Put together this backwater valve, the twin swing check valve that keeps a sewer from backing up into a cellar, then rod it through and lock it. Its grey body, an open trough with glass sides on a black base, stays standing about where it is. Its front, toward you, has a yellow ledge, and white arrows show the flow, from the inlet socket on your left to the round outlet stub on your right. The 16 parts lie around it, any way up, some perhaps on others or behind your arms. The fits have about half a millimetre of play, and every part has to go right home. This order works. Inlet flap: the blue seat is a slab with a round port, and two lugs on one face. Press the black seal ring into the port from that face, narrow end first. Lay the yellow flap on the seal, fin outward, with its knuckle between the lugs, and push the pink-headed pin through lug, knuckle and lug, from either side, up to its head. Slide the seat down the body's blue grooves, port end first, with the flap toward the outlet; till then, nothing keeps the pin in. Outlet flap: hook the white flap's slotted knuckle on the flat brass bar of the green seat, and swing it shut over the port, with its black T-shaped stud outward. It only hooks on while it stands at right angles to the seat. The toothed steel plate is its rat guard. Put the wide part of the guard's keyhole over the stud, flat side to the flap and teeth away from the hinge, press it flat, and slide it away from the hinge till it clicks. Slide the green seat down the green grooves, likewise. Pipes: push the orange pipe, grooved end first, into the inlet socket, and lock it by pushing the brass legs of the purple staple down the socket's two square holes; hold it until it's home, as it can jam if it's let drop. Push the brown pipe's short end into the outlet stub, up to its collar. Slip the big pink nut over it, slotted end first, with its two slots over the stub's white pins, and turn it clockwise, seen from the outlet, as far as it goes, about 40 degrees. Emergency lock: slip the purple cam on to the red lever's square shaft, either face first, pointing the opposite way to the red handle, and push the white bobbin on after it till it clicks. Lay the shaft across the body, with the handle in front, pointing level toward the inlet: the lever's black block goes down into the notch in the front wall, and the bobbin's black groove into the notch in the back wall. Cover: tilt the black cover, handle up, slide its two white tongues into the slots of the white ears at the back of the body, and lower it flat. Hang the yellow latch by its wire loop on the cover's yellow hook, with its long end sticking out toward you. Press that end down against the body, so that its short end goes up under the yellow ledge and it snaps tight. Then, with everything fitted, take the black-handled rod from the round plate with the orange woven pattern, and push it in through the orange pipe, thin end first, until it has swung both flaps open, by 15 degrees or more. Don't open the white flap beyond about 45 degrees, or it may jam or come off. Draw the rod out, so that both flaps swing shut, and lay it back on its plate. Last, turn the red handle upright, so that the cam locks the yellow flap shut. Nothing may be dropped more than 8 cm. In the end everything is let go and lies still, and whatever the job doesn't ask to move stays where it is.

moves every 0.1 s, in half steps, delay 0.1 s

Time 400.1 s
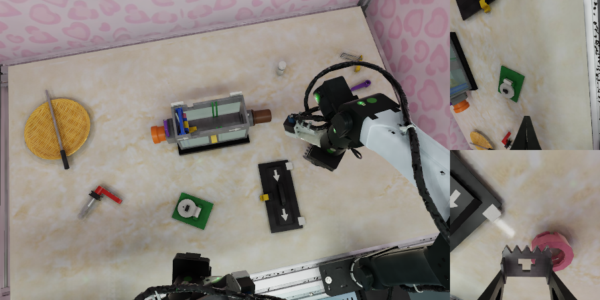C574 R564680296501600498552501586045 L490664238513590541492542410000

R440462483506504501490 L486468467517472509500
R437460480506504501490 L483472462520470514500
R419460475508502501490 L494464446524470515500
R439466480506502501490 L490470466521474510500
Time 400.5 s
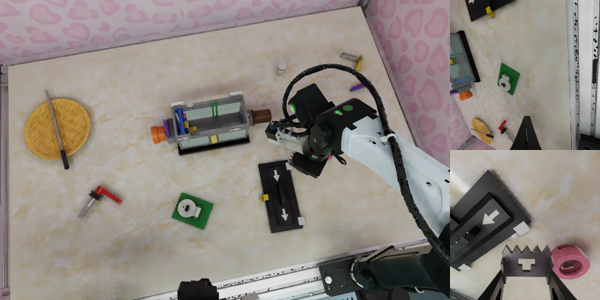C574 R552677291501600498548501588045 L494658226509588547498547412000

R442470481506504501490 L480484496524470511500
R439472478504504501490 L475498516528466513500
R422472473 L483504515532468514500
R439478478 L488500512526478511500
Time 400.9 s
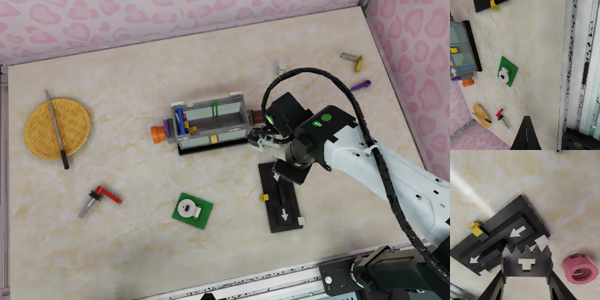C574 R543675288500600499546501589045 L495657222501585553506553415000

R441486479502504500490 L483510536527480509500
R439492476502504498490 L481522558527478509500
R420492473502500500490 L481540572530476512500
R437490478 L479538559526482513500
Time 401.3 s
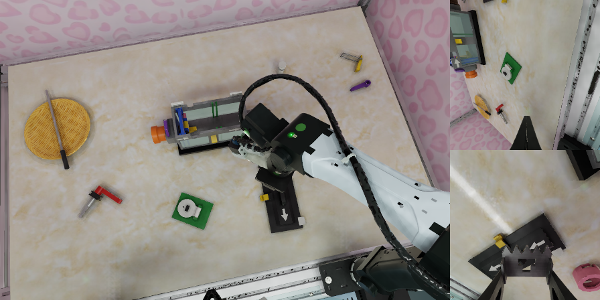C574 R531674283500600499543501590045 L496661225493579560515561422000

R439494480 L481540559526486513500
R435498478504504501490 L484540564526486511500
R417502474504502501490 L481552578528484513500
R435498478 L481540559522488512500
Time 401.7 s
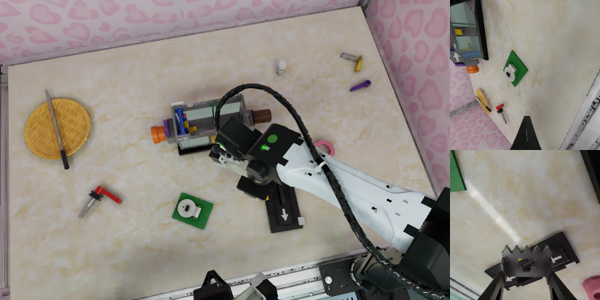C574 R521675279501600499541501591045 L496669233484574565520567429000

R436500482506502503490 L484532554522492510500
R432502483506502503490 L486526552522492510500
R416510480506502503490 L481536558522490514500
R432506481506500503490 L475528546517492515500
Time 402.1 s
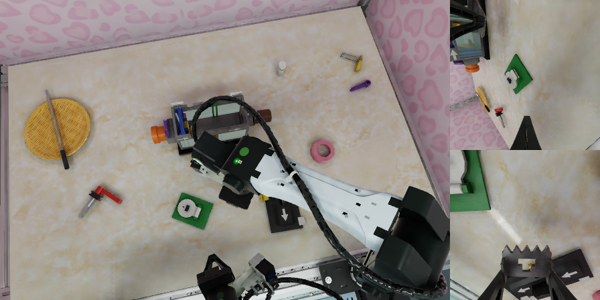C574 R512678275502600498539501592045 L496675240479570569524572435000

R434506482506502503490 L477520538517496515500
R430504481505502505490 L479514535518496513500
R417506478507500505490 L477520536517496515500
R435504478506500503490 L474514530513496517500
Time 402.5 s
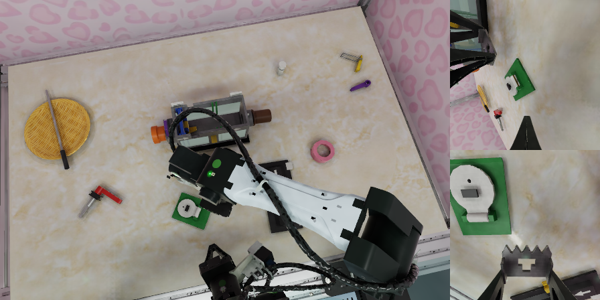C574 R501681271501600499537501593045 L496680245475566571526575439000

R442504481506500503490 L476504522512498514500
R447498488506502503490 L477496514510500514500
R447498490506502503490 L475496512510500514500
R454500485 L475496512509500516500
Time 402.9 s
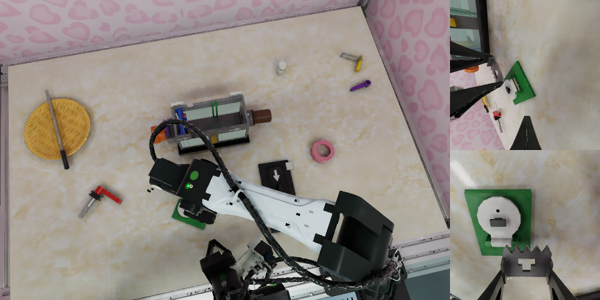C574 R494683268501600499535501594045 L496682247474565572527576441000

R468496486 L475496512509500516500
R474494489 L476498508506500513500
R475492491 L479498504504500511500
R475492491504502501490 L486496501503500507500
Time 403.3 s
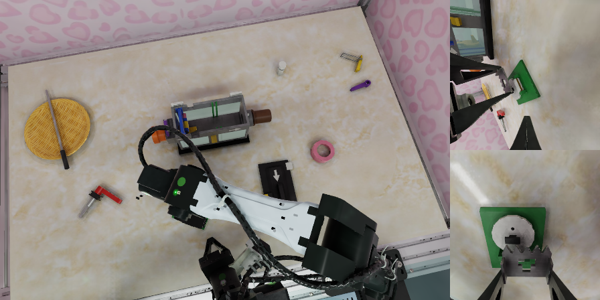C574 R488685266500600499534501594045 L494682248472561574524579444000

R476494489 L494498501
R476494489
R476494489504500501490
R481492492
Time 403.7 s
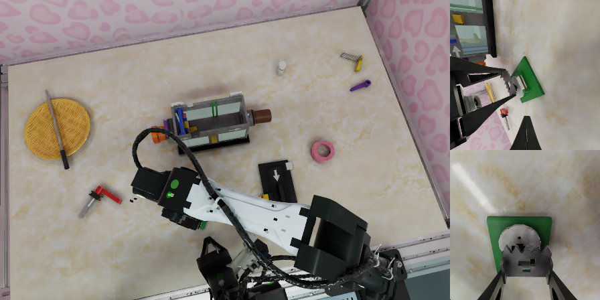C574 R486686266501600499534501594045 L493681249470560575522580445000

R487492494
R489490496
R491490496
R491490496
R491490496
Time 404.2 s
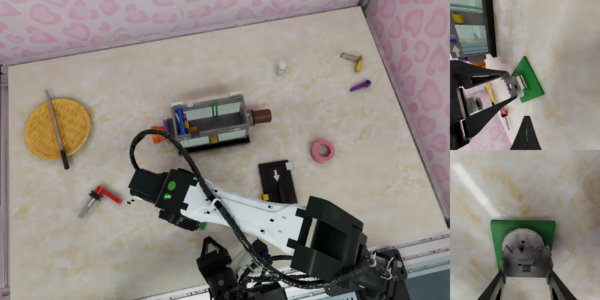C574 R485686265501600499534501594045 L493681249470560575522580445000

R491490496
R494494499
hold
hold
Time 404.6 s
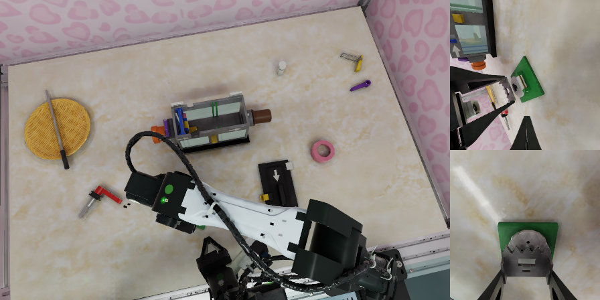C574 R483685264500600500534500594045 L493681249470560575522580445000

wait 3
R502504502
R503508505502502502490
R503514505
R505518505
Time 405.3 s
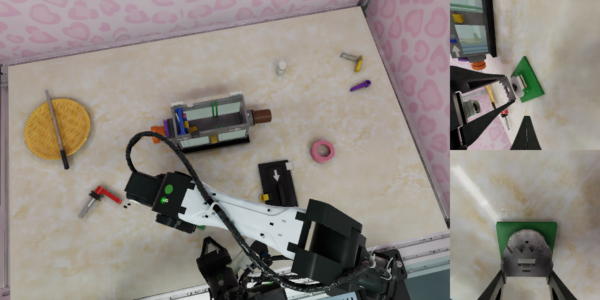C574 R483685264500600501534499594045 L493681249470560575522580445000

R503512505
R501508504
R503506505
R505506505
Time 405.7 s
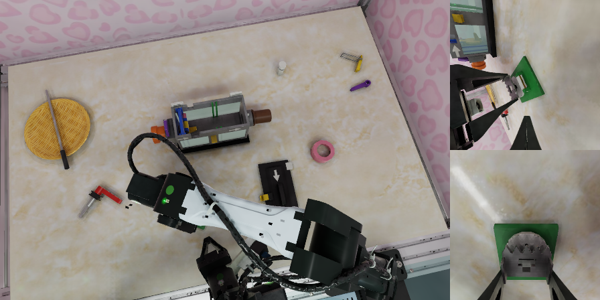C574 R483687264500600501534499594045 L493681249470560575522580445000

R506506503
R506504503
R504502503
R499498504
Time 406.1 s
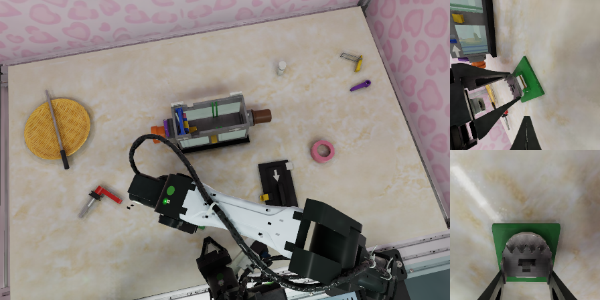C574 R484688264501600501534499594045 L493681249470560575522580445000

R498496502
R498496502
R498496502
R498496502
R498496502
R498496502
R498496502
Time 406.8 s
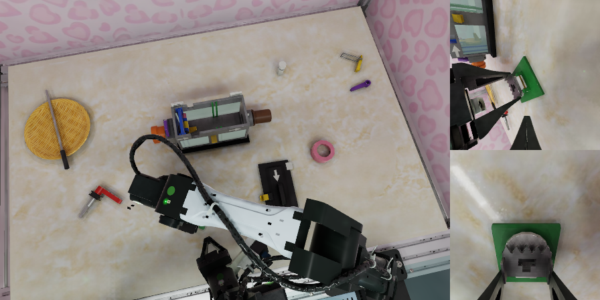C574 R484688264500600501534499594045 L493681249470560575522580445000

R500494500
R502494500
R502494500
R500498500
R500502500
R500504500498500498490
R500506500
R500508500
R500512500
R500510500
R500510500
R500512500
R500510500
R500510500
R500510500
R500510500
R500510500
R500510500
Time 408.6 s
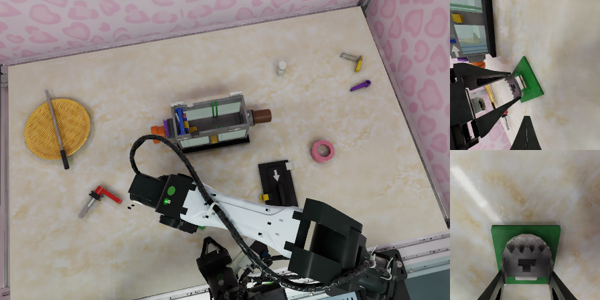C574 R484689264500600501535499594045 L493681248470560574522580444000

R498506500
hold
hold
hold
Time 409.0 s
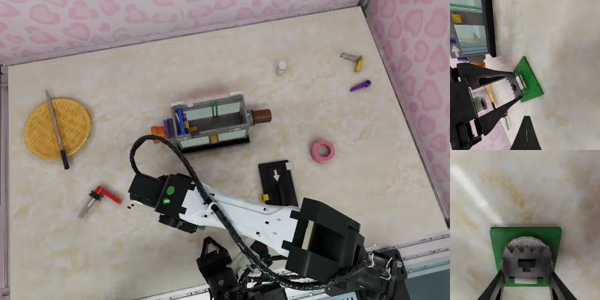C574 R484689264500600501535499594045 L493681248470560574522580444000

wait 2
L495506507
L491514515
L488522522
L491524525
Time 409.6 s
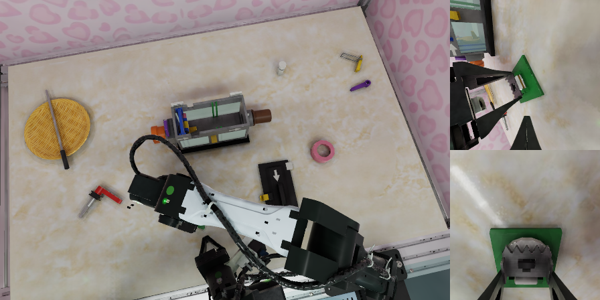C574 R483689264500600501535499594045 L491683250470560574523580445000

L497524526
L501522527
L501522527
L501520527504506501500
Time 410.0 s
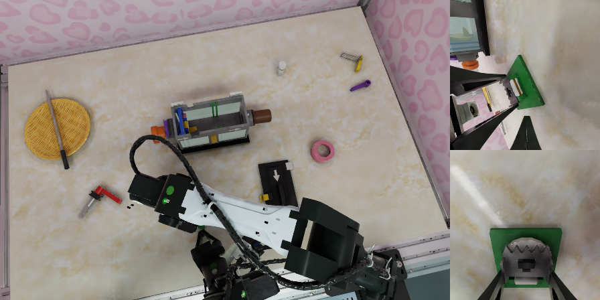C574 R483689264500600501535499594045 L489687253469561573523580444000

L503516519504506501500
L508512514504506501500
L510506510504504499500
L508504510
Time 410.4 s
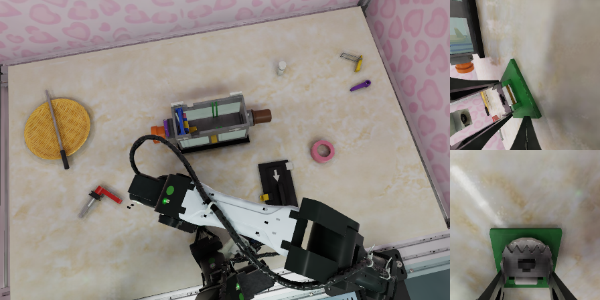C574 R483689264500600501535499594045 L488691255470561573523579443000

L505504507
L503504507
R502504500498500498490 L502508502500502502500
R504508499 L499514496495502503500
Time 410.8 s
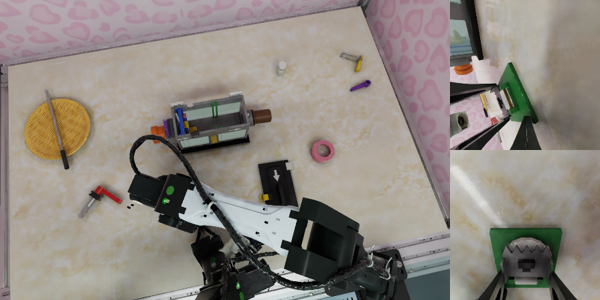C574 R483689265500600501535499594045 L489691255470561574523579444000

R498508502500498500490 L498520491491502502500
R491508504502494502490 L496528487486502501500
R480506507503500507490 L499528486486502499500
R470504509502506511490 L503526484486502499500
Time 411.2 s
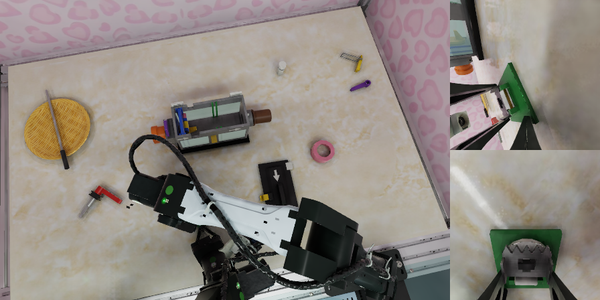C574 R483689265500600501535499594045 L489691255470561574523580444000

R463502513504500513490 L505526485486502497500
R458500519506494513490 L507526485486502497500
R463498515506496513490 L509526485487502495500
R460496517505500515490 L511526486487502494500
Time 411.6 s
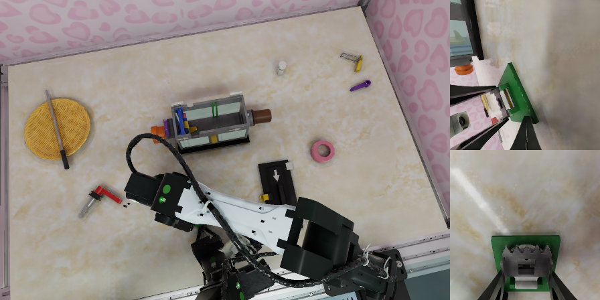C574 R481689265500600501535499594045 L489691255470561574523580444000

R460496517505500517490 L511526486487502494500
R460498517507500518490 L513526486487504494500
R469500513506500513490 L509526485487502495500
R476502510504500509490 L505526487486502497500
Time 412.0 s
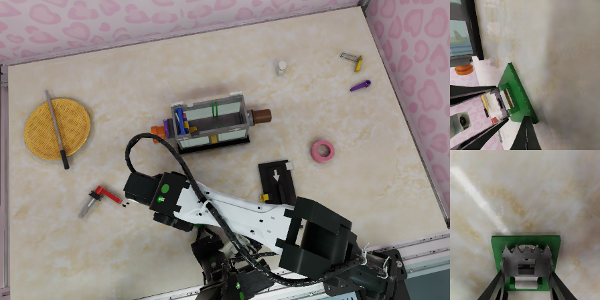C574 R481689265501600501535499594045 L489691255470561574522580444000

R482504509503500507490 L503526486486502497500
R482504507503500507490 L503526486486502497500
R487504504501500506490 L502522490490502498500
R492502501499500504490 L501516492492502501500
R496502499500500502490 L499512496496502501500
R501502496500498500490 L500506500498502502500
L500506498
L498508498
L500508498
L500508498
L500508498
L500508498
L500508498
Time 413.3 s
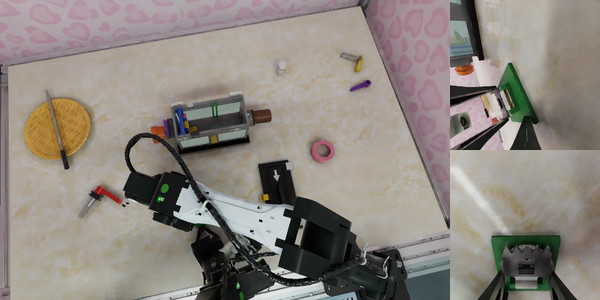C574 R481689265501600500535499594045 L489691255470560574522580444000

L500506498
L500506498
L498506498
L498506498
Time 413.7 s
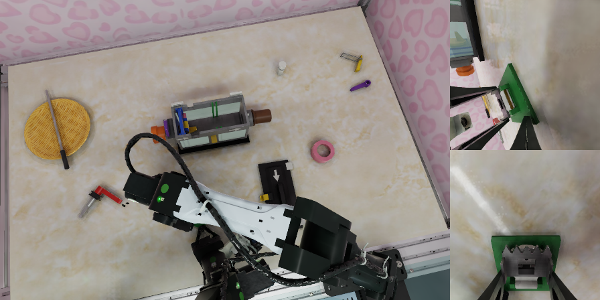C574 R481689265501600500535499594045 L489691256470560574521580444000

L500506498
L501506496
L500500498
L500494498500500500500
L501490496
L501484496
L507470485
L511456476
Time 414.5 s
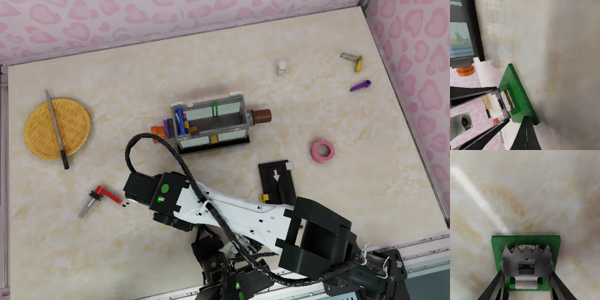C574 R481689265501600501535499594045 L489691256470560574521580444000

L518436459
L530416447
L532406451507498493500
L522408457507496493500
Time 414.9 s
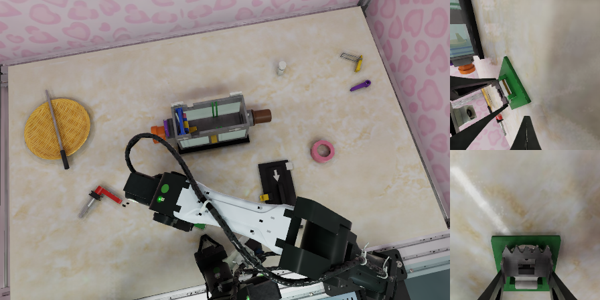C574 R481689265501600501535499594045 L491688249470562573518579441000

L504428476507494495500
L498444491507494497500
L498454500509494496500
L504456503509496494500
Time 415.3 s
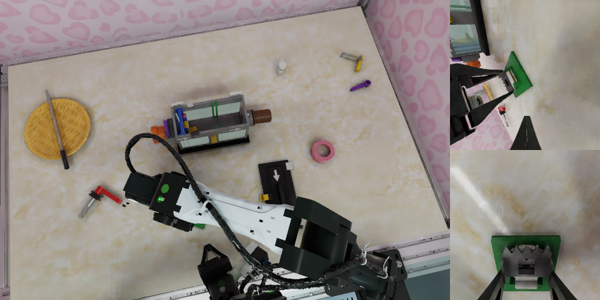C574 R481689265501600501535499594045 L492683244469562572518578441000

L509458504510498492500
L511458504510500492500
L511464504507500493500
L507472505507502495500
